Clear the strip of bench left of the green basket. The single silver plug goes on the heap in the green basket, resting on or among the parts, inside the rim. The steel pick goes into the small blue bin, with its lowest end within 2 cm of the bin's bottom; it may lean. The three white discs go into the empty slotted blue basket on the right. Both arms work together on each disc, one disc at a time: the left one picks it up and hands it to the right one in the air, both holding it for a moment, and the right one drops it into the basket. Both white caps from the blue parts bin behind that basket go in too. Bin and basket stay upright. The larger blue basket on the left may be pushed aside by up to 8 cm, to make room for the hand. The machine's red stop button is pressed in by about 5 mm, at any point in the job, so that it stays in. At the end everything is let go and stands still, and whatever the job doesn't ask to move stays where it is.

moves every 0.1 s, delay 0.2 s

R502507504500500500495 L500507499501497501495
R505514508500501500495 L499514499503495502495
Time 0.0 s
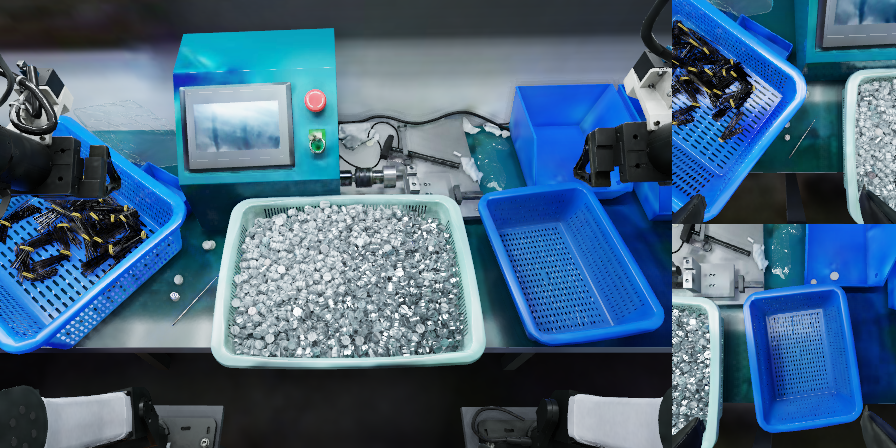C557 R586609343498588548600502501092 L411606343502589546600497501092

R513530522499502499492 L499528494509486505492
R521541534498504499492 L497538489514477508492
R529554545496505499492 L495551482518466510492
R534561550494505499492 L489559481520458512492
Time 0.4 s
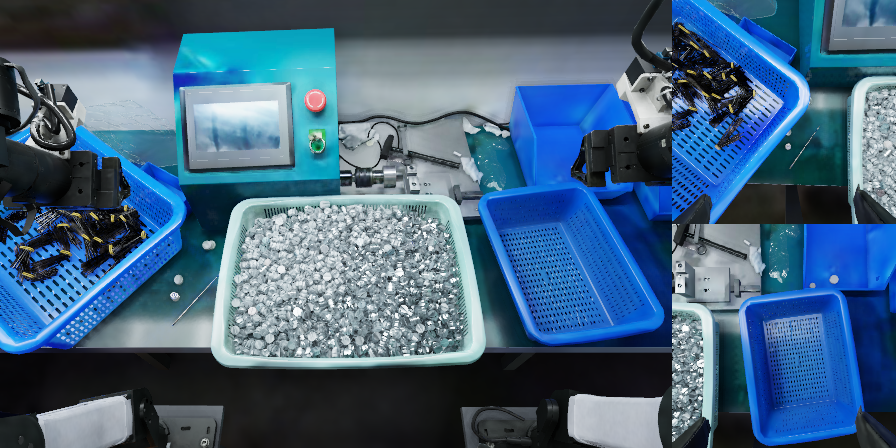C557 R589617351498587549600502500082 L413617343496585553600501507081

R536561552494506498492 L482564480521451512492
R537560552495506497492 L476563481523447513492
R537559552496506497492 L472556483526446514492
R538558553496507497492 L471550485530446515492
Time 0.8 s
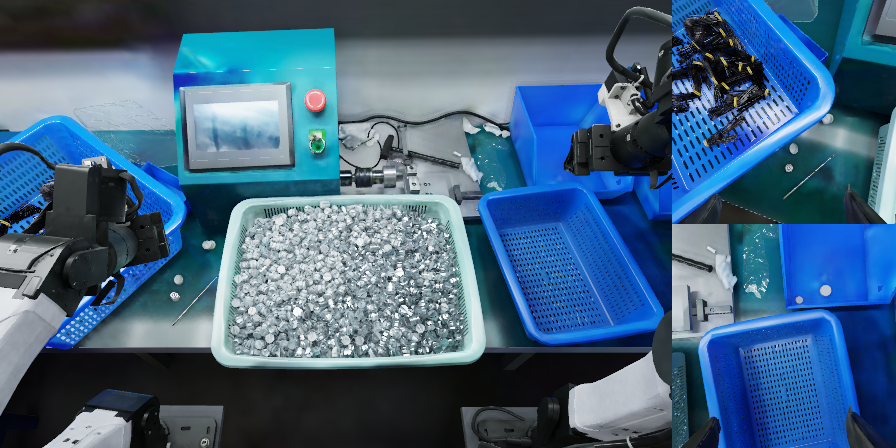C557 R599638370502590544600501494070 L415641337467572561591508540070

R539554555496507498492 L471538492530453514492
R541548560498507497492 L473532497529460513492
R542548557496507498492 L475516504525473509492
R542551553494507499492 L477508508519484506492
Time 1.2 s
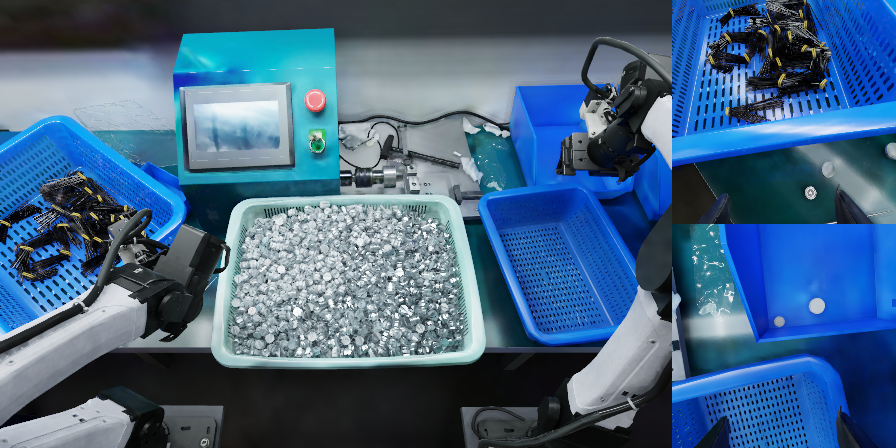C557 R610662387504593536599499490058 L409661332431554548563510577058

R536549541492507499492 L473504511511492505492
R531545532492506500492 L468507510503495506492
R522530520496504499492 L467507508495498508492
R517519515500503498492 L467501509493499508492
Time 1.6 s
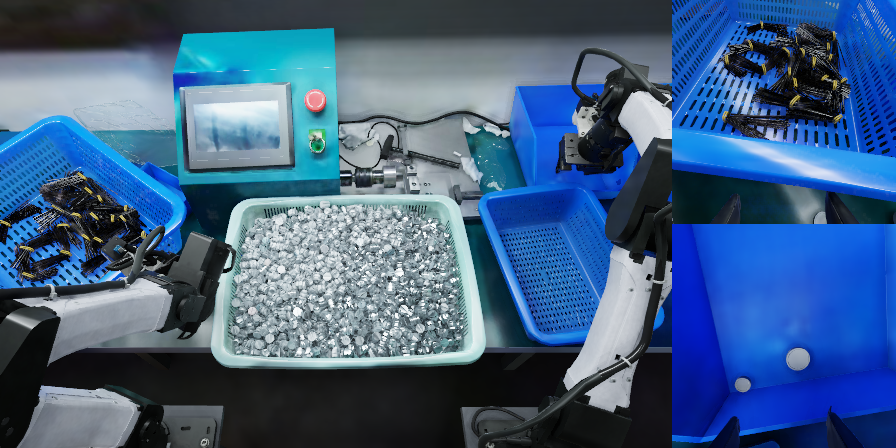C557 R619682400504597523599499485047 L403667337426545550552491585046

R512504508502503498494 L465494509495498508492
R510497507503503498500 L461488508498496508492
R509496505502502498500 L456486503499494509492
R508496505502502499500 L455487500499494509492
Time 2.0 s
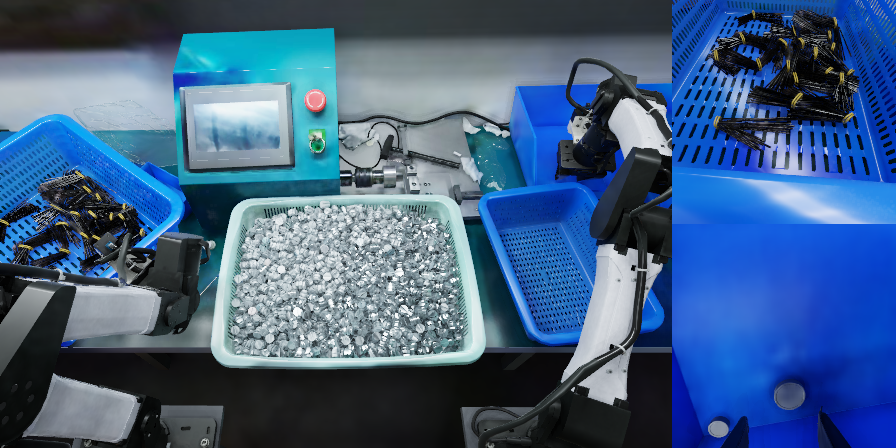C557 R621687402505598521599498485039 L397670341429548551556495583035

R508496505502502499500 L455487500499494509492
R508498504502502499500 L455488500499494508492
R506500502 L462488500499494507492
R504501501 L468487501500494506492
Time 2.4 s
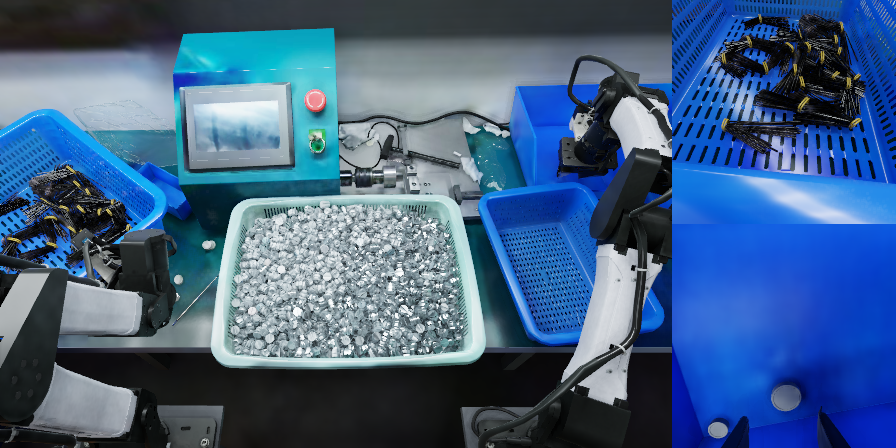C557 R623686403506597522599498484038 L386670341428547551556496583023

R502500502 L476486501501494506492
R500499502 L480485501502494506492
R500499502 L486484499503493505494
L490484496504492505495
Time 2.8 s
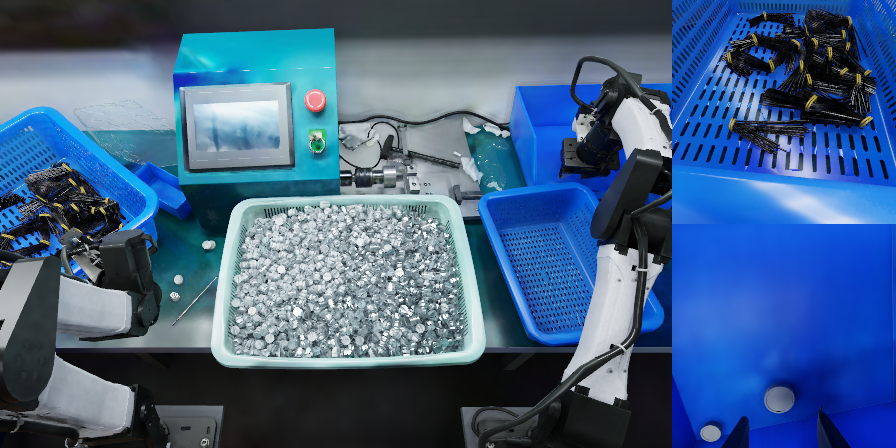C557 R623687403506597522598498483038 L383671342428548551558500582011

L500484491505492505495
L511484487505493504495
L514487487505495503500
L510489489506494503500
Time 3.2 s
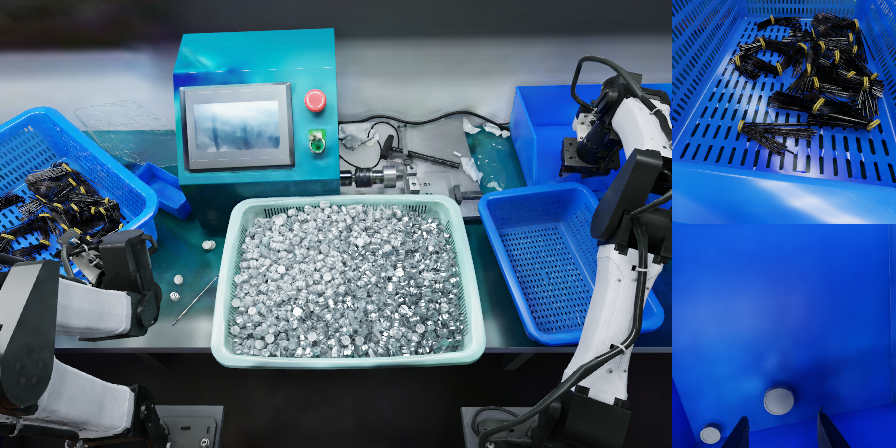C557 R624687403506597523598498483038 L384669339426547548555502583000

L503491493505494502500
L499492495504495502500
L497491497504496502500
L498492498503497502500
